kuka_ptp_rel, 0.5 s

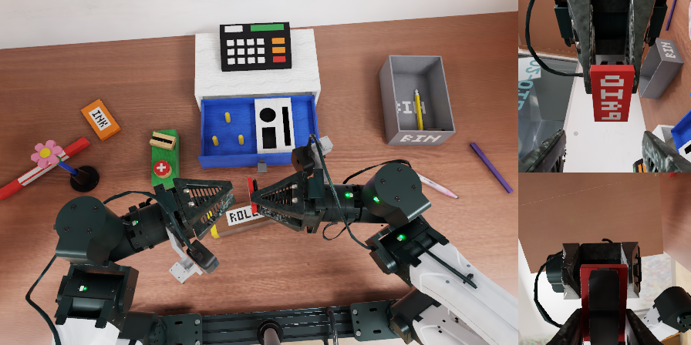R joints 28 62 27 35 -55 100, 197 21 289, 9 100 -1, -17 0 -99, 25. L joints -8 43 24 12 62 88, 207 72 292, 34 -94 -5, -15 0 -99, 45. Camera 72 30 786, 32 -2 -95, -7 -100 0

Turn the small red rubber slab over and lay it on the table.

R: GRIP(0.0)
L: PTP_REL {A1 -7.37, A2 3.91, A3 -0.05, A4 6.26, A5 -5.19, A6 -1.55}
L: GRIP(46.0)
